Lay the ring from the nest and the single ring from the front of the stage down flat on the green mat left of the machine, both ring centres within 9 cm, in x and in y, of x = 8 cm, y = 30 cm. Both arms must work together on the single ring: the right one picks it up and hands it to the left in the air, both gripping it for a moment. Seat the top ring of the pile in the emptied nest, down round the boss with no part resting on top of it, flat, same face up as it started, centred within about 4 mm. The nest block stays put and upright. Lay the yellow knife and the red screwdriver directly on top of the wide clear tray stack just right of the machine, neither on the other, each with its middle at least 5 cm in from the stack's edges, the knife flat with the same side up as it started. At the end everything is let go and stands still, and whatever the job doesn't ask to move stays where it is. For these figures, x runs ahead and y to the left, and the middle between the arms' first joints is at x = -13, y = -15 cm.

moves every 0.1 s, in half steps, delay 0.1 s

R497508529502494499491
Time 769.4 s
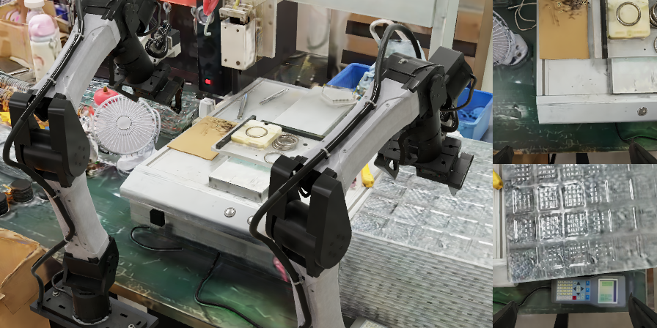C531 R569662502524590536585498448092 L455660569525588541585500448092

R493518557502490499491
R490526573501488502495
R491530574501488502493 L514504509500502500500
R491528574501490502493 L526510516500504500500
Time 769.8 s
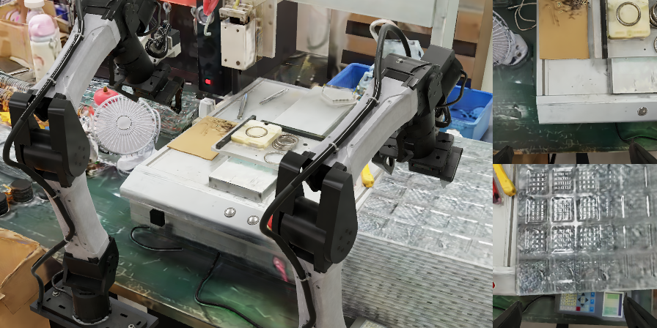C531 R568665513521589540589499455080 L455660569525588540585500448092

R490526577503488501488 L541516528500508500500
R491528579503488501490 L553520533500508500500
R492526576503490501495 L554520535500508500500
R490526577501488502490 L555520533500508500500
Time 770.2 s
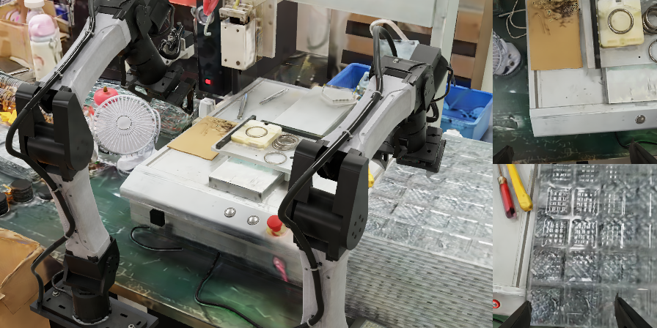C531 R566670526518588543593499463068 L463663574528588538582500442092

R491522579503488501491 L554518535500508500500
R493514582504488498500 L554516535500508500500
R492504585508488498490 L555512537502508499500
R492500590510486497490 L559502540505508497500
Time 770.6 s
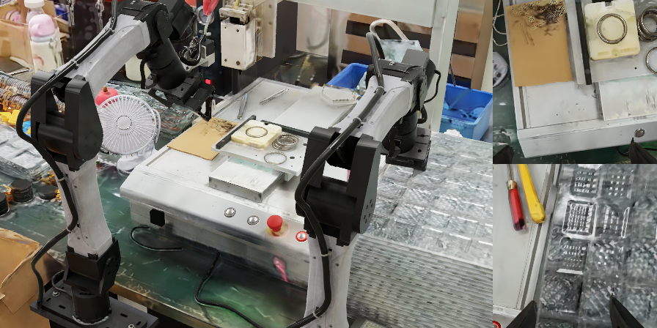C531 R564677537514590542595500469057 L470669578528590534579499438092

R493500587510486497495 L559494540509508495500
R493504587510486497491 L561494541509508495500
R492504590510484497491 L561496541507508496500
R489504589510482497495 L561496541507508496500
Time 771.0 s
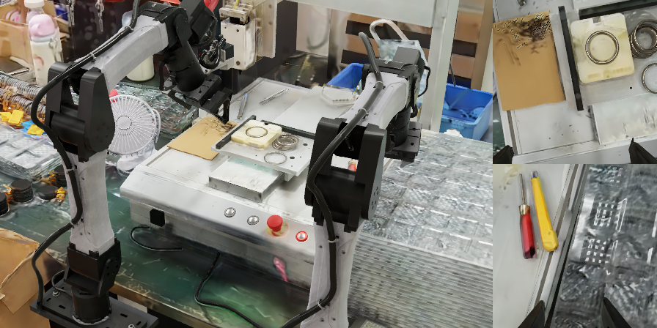C531 R564681551512589545597500476042 L481672584530590532575499434092

R487504592510480497490 L561500541507508496500
R486504590511480499491 L560500539507508496500
R486504586511482499500 L558500535507508496500
R487498563509486500500 L543494527507506496500
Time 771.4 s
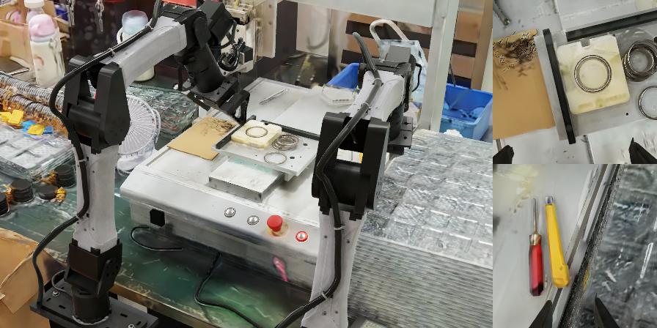C531 R562685563509588547599499483033 L488676589531590531572499431092

R483498551508488498500 L538496521506504495500
R483496547508492498500 L534494518508502494500
R483498545508492498500 L535496516506502495500
R484500540506494499500 L531500511505502497500
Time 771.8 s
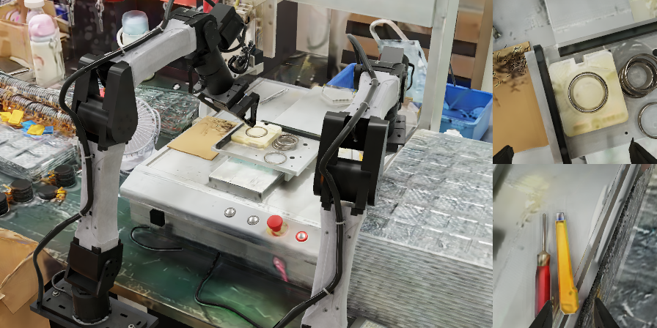C531 R560688571506587548599499488033 L493678592532590531570499429092

R489498535506496499500 L527502513
R491494531506498499500 L524498512
R491492531508498498500 L522500511
R493492530508498498500 L521500510
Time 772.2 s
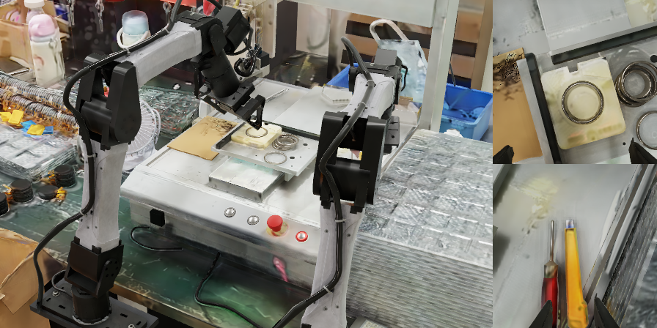C531 R558690573505587548599499490033 L496680592532589531570500428092

R492494529506498499500 L521502510
R495494525 L521502510
R498492523 L515500508
R498488519506500499500 L513498507
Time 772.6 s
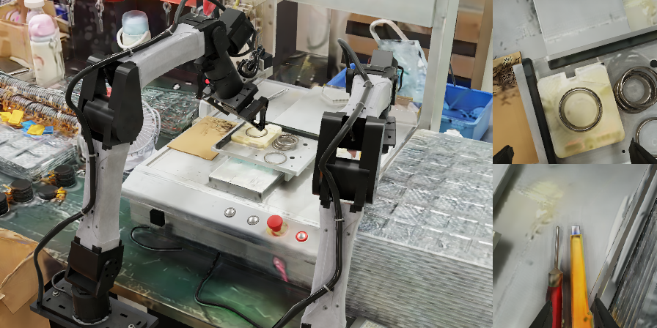C531 R557692575505587548600500491033 L497681593532589532570500428092

R500484518506502499500 L510496506
R499484516506502499500 L510496506
R499484516506500499500 L512496505
R499486516 L510496506
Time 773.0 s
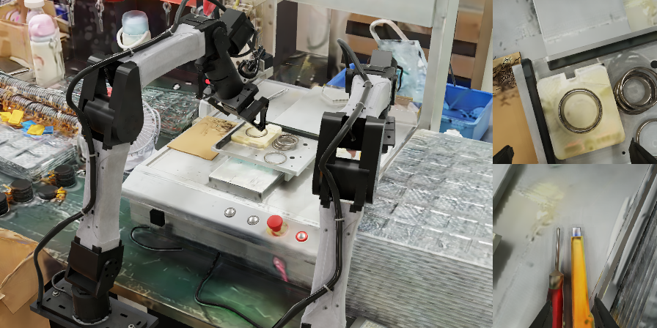C531 R557691576505587549600500491033 L497681593532589532570500429092

R499490512 L509496504
R501494506 L507496505
R500498504 L505492504
L504490503
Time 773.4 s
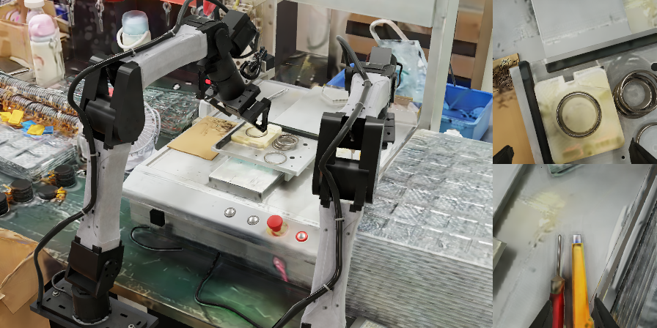C531 R557690577505586551600499491033 L498682593532589532570500429092

L504490503
L501494502
L501496502
hold
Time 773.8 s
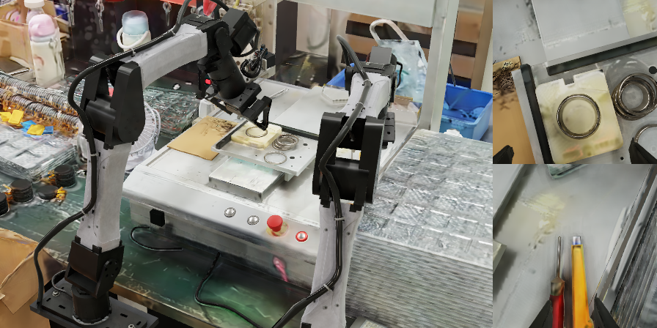C531 R557690578505586551600499491033 L499681594533589533570500429092

hold
hold
hold
R503504505 L504504503500500500493
R506510512 L509508504500500500493
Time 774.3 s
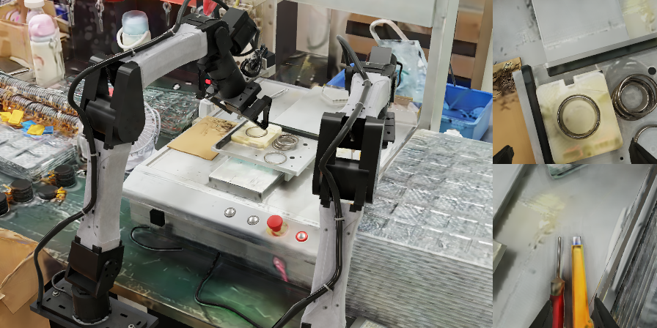C531 R557690578505586551600499491033 L499680594533588533570500429089

R510518524500496500493 L517516507500500500482
R515526533498494501493 L522522509498500501485
R514532527498492501495 L522526509498500501483
R509536518498492501500 L521526510498500501489
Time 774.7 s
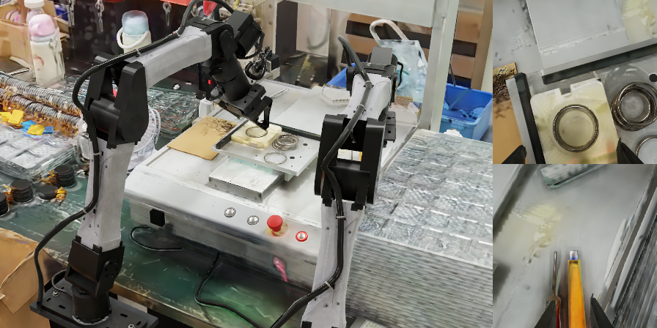C531 R558693583505586551600499491026 L502683595533588533570500428066

R504536507500492500500 L513528504500500500494
R503534501500494500500 L505532502
R499544489496494502500 L496536493
R497544481495496503500 L485542480494498505500
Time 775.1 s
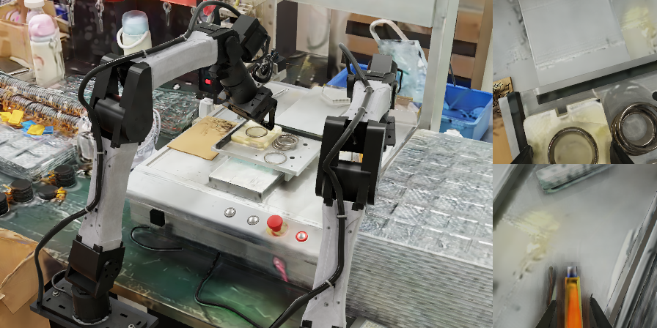C531 R559698586505585553600499493025 L505686598535587534570501428060

R497528481495496503485 L486530482495498503490
R496514479496496502485 L486518482496500502490
R498510479496496502489 L485518480495500503477
R499512476496498500490 L485518479494500505481
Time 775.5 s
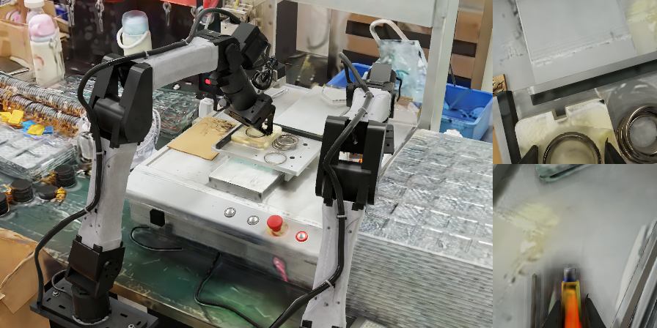C531 R559701586504585553600499493018 L505688598535587535570501429047

R499506476494498501490 L485520479494500505486
R499500476494498501490 L485520479493500504486
R501476479494498501490 L485504480493500504486
R500452482494498501490 L486490482494500505490
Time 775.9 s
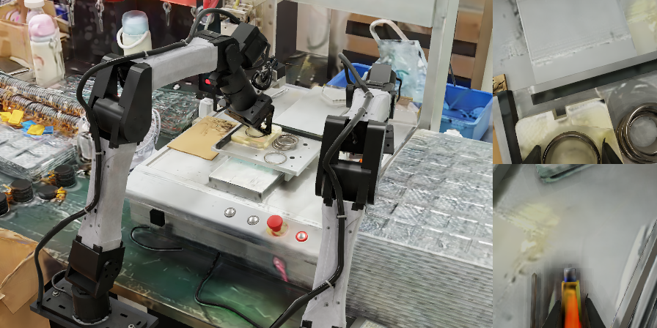C531 R558701585503586551600500494018 L505688598535587535570501429047

R504412491 L491454487493500504490
R508388498505498497490 L495422496
R507422501505498497490 L504440507
R509462504505498497490 L503474505
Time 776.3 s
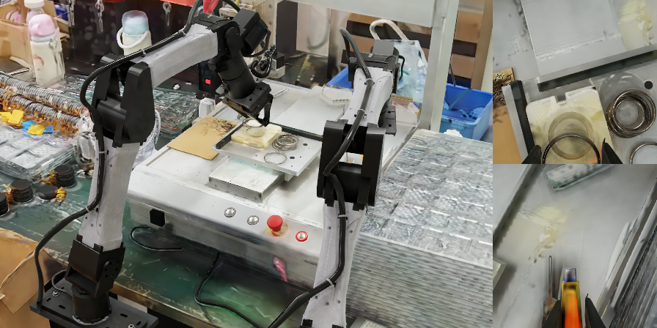C531 R558687583503587550600500494018 L504680596533588533570500428046

R506500499 L496506497
R505514497 L494514496496500505490
R506508495 L494510496
R506502495 L495508496
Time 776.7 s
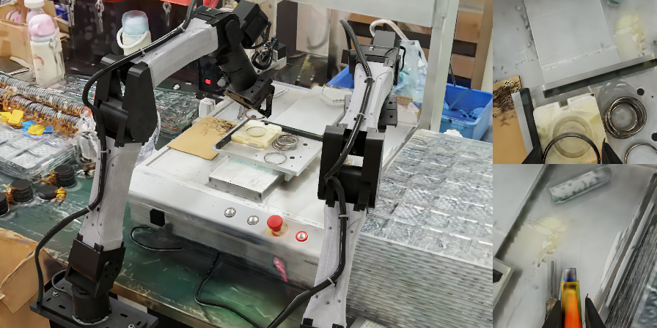C531 R558685584503586551600500494018 L504677597534588534570500428046

R504498495 L496506497
R505498497 L497504499
R505498497
R504498498
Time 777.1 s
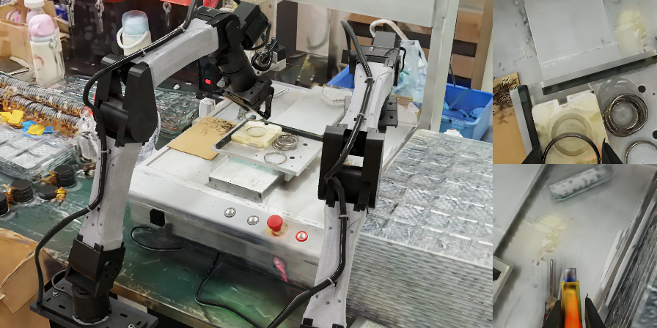C531 R558685584503586550600499495018 L504678596533588533570500428046

hold
hold
hold
R504498473503504501490 L475506486496496502490
R511498447501510502490 L451510469496494505490
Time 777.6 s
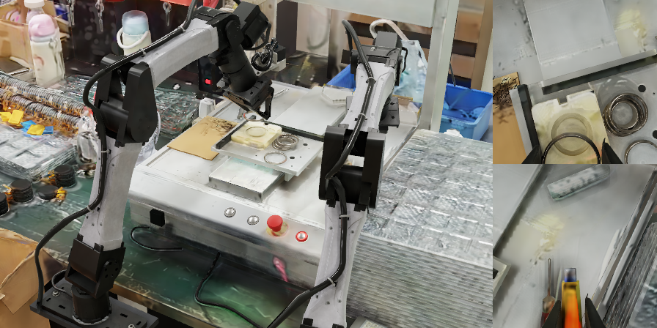C531 R559686584504586551600499494018 L504678596533589533570500428046

R514490414498516501490 L427512454494490505490
R519464409504518500490 L415494456499488503490
R517458410508520498490 L415482461502486499490
R518468412505522497490 L414486468502484499490
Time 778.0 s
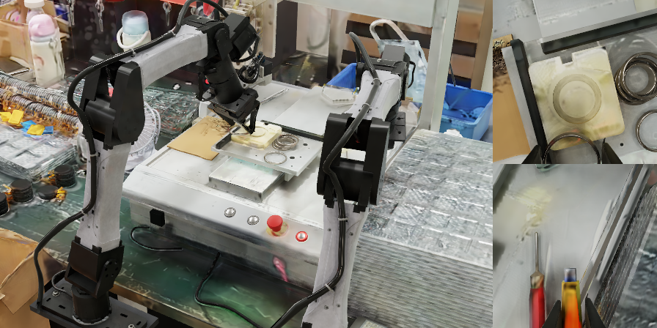C531 R562687571506586550599500488018 L492682588527592528573499431046

R517482410502522499490 L411496471503482501490
R518490412500522500490 L409504477501480502490
R520490411500524500490 L409504484503476501490
R520488411501524497490 L408502491504474498490
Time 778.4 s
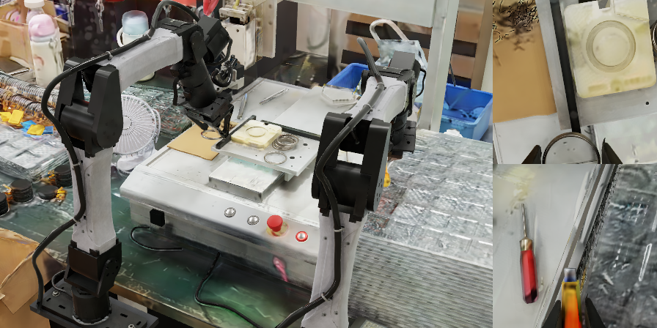C531 R565686558510587549598501479018 L478684584523593529579499439046

R519486414503524496490 L407502494505472497490
R520488411503524496490 L407504494506472499490
R521490410502524499490 L407506494506472499490
R520494411502524499490 L410506495506472499490
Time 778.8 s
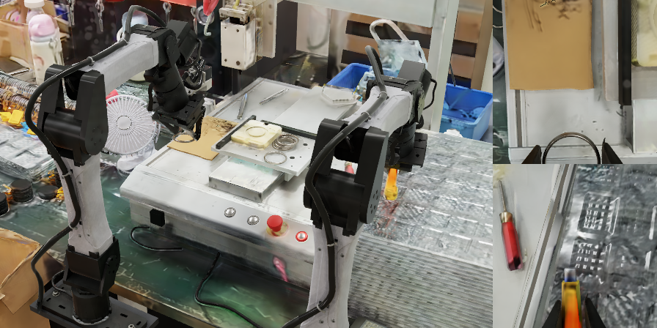C531 R568684545515586548595500470018 L463685584519592533587500451046

R515512427501520497490 L410508495504472500490
R510532441501516497490 L410508495504472500490
R505542461499512498490 L410510495504472500490
R500542473498508501490 L411510494504474500490
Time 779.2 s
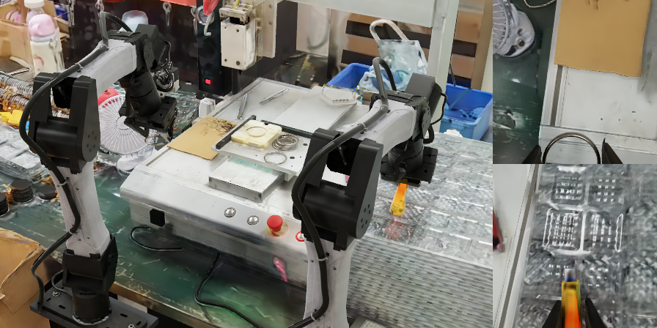C531 R571687537519586548593500463018 L448686585513592537594500466046

R498528483498506501514 L411510494504476500490
R498516483500506500500 L411512494506476499490
R499510485501506497496 L416512494506478499490
R498508483499506498511 L419518492504480498490
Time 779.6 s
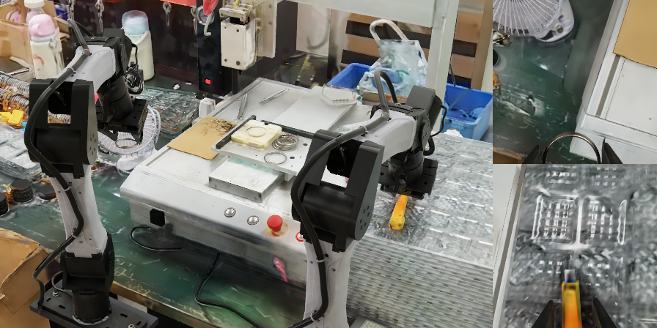C531 R571691536519586548593500463024 L432689585506592539598501483046

R496504484500506500518 L423522494504480498490
R497500486500506500512 L426526495504482498490
R497488486 L431532497503484496490
R497476486 L435542500501486497490
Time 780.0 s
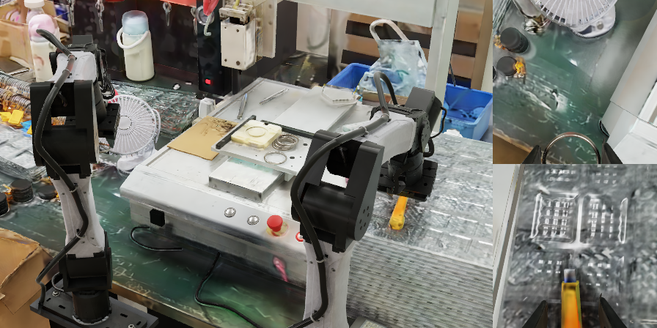C531 R571691536519586547593500463041 L419691586500591541600502495046

R499450489501506497500 L444558504498490496490
R503426496504506495500 L451574505495492496490
R506418499506506495500 L457578504493494495490
R490432507504502495500 L465580502494496496490
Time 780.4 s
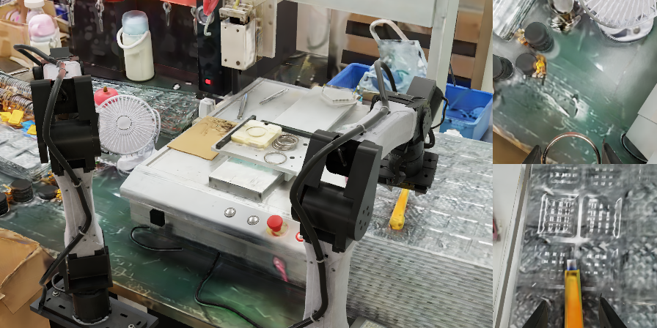C531 R570683535518587546593500463041 L407701588496591541600502505046

R474446515501498497500 L471582504495498496490
R454472528499492498505 L479590499495498496490
R439494538497488499505 L487596496495500496490
R433508536496488500500 L495596491495500494490
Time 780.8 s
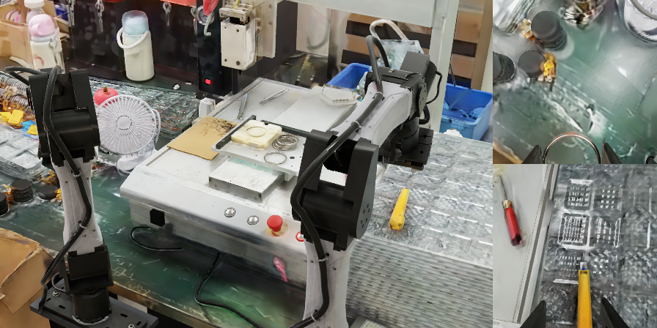C531 R564675538516586549595500468045 L401713591495591541600502508046

R431510537494488501500 L500596487495502494490
R431508537496488500500 L503596485495502496490
R436506537497488499500 L507590483497502495490
R437506535497490499506 L508578480495502496490
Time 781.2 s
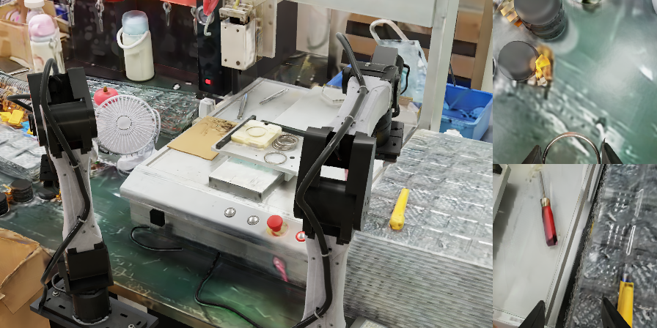C531 R552677545510587548598500479045 L400728592495591540600502508046

R437506535495490498506 L509566482495502496490
R431506537495488498506 L507548483
R429508541495486498500 L507536483
R433508536497488499500 L508526485
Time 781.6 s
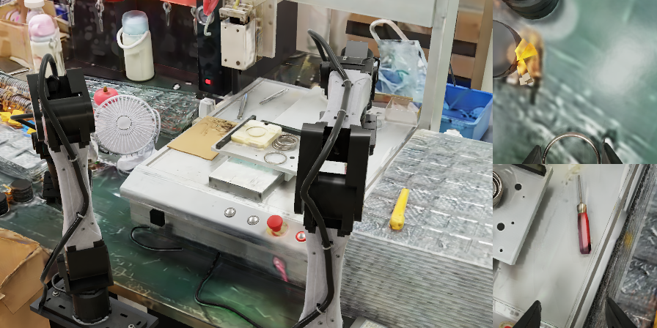C531 R540678552505588547599500489053 L401735591495592539600502508046

R433508536497488499500 L507516487500502496518
R431506537495488498500 L506512486500502496518
R435506536495488498500 L506508486500502496513
R436510537496490497505 L507492487
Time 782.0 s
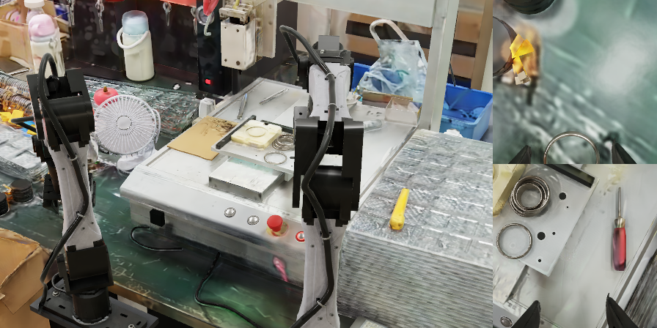C531 R530678557501589546600500499053 L401736591495592539600502508063

R440510533497490499505 L507476487
R456508525 L506474490
R465512520 L500450504508502498500
R472514519 L498440510509502500500
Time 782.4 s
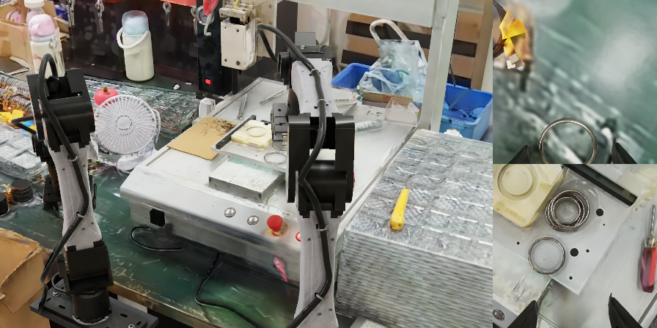C531 R521679563497589545600500506058 L402736588497594534600500508063

R472516519499502498500 L497432515512502501500
R476516519 L496436518514502502500
R481512519 L497446515512502501500
R484508517 L498454510509502500500
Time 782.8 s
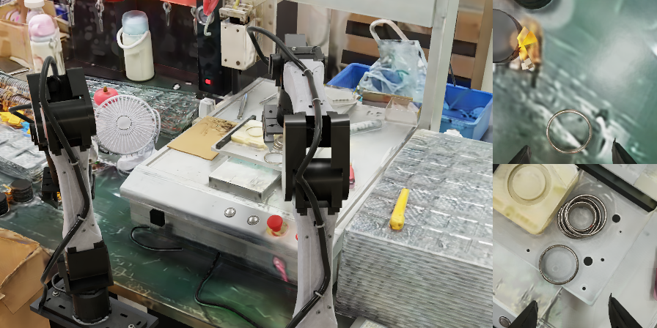C531 R516682566497590543600500507058 L402730588497594535600500508063

R485508514 L498456510509502500500
R485508514501502497500 L498456510512502501500
R485508514 L497454513512502501500
R485508514 L498456510512502501500
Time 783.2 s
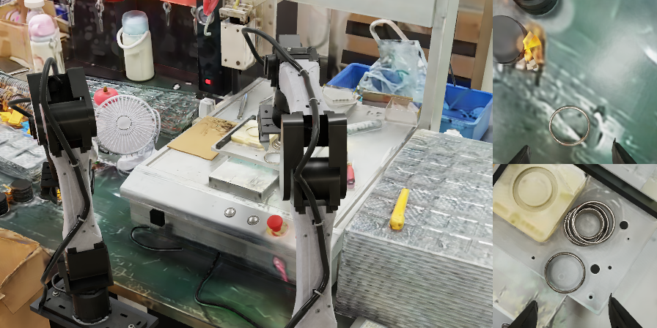C531 R515683568496590544600500508058 L402727588497594534600500508063

R488508508 L497462513512502501500
R491506505 L498468510510502502500
R495504503 L498472510509502500500
R496504505 L499474507509502500500
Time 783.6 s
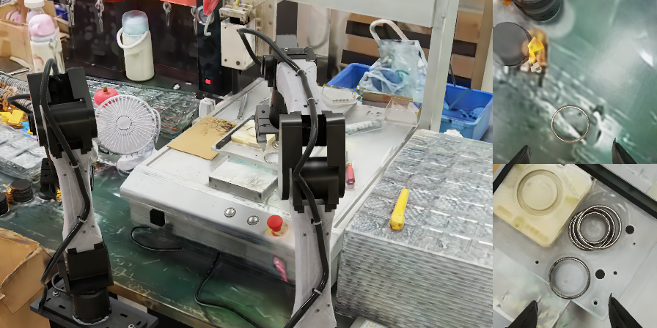C531 R514683568496590544600500508058 L402725588497594535600500508063

R496504505 L499474507509502500500
R497504504 L499474507509502500500
R499504503 L499478507509502500500
L498486505
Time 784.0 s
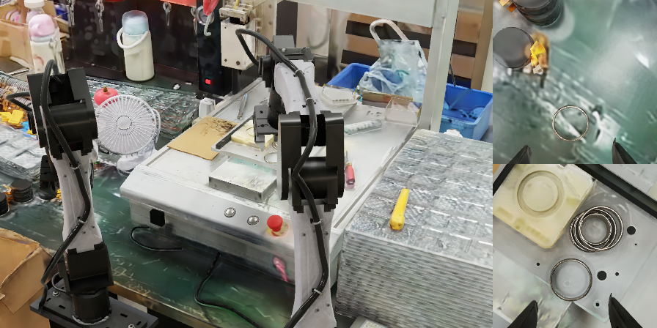C531 R513683569498590544600499507058 L402723589497593537600500508063

L501494502
L501500502
hold
hold
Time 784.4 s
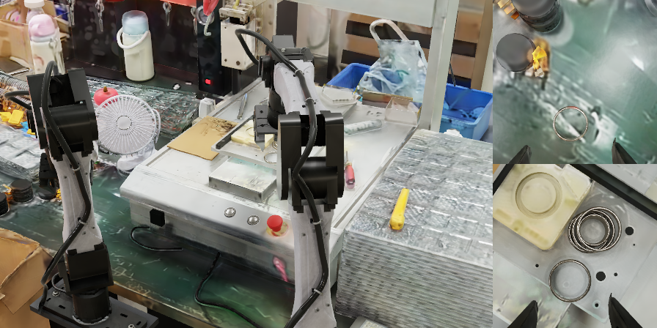C531 R513683569498590544600499506058 L402722589497592538600500507063

R497512511498514501500 L512476492504504500500
R495524521498528501500 L522452482509506500500
R495534521500528500500 L533432472512510501500
R502536513500524500500 L540432468511512499500
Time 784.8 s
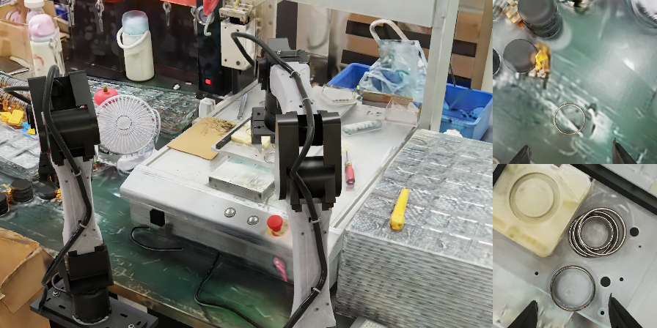C531 R512687572502590544600499498058 L403714588497590544600501506063

R507534501500518500500 L542444467506514499500
R510536488496512500483 L550448470504514495500
R507526483496506500483 L551444472505514493500
R506518481495504498491 L550438479507512492500
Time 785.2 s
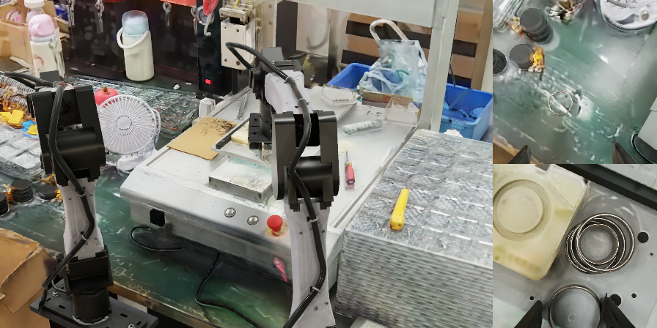C531 R512690574504589546600500492048 L408704582500588547600500501063

R507518478495502498486 L553434484505510488500
R509520478492502497486 L559436483500508482500
R508522476492502497487 L562442484498506479500
R509498473492502497490 L564444485494502471500
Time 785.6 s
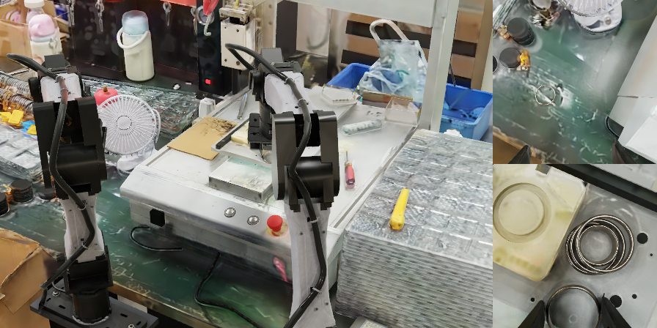C531 R512690574504588547600500491046 L417692578509587549600493495063

R509474469490502498490 L569448485490498467500
R504444469496500505490 L574450487484494461500
R499420480508498512490 L578456489481494454500
R491414491520494526490 L578466494475492452500
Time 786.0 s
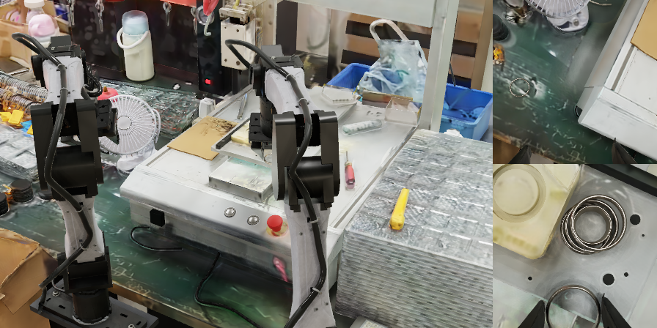C531 R512687570504590543600499491046 L427682574523587544597476496063

R484414486524490537490 L580472493472490449500
R485412483528490546490 L580472493470490450500
R483426475527488549490 L579470491469490448500
R476444472524486551490 L580470493469490448500
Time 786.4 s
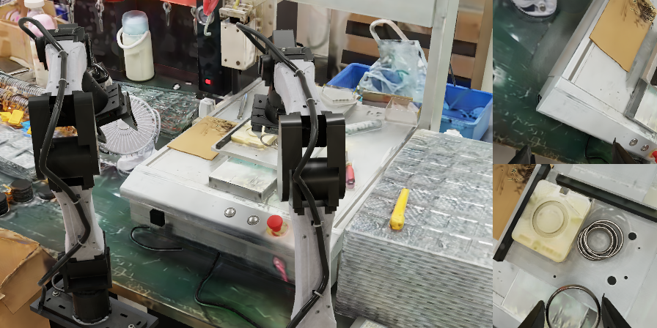C531 R510676571487582556598519496046 L438676572542584535589454504063

R473458469520484553490 L580472493467490449500
R471460470520482553490 L579470491466490448500
R470458468520482553490 L578470489465490448500
R469454466522482552490 L579468488465490448500
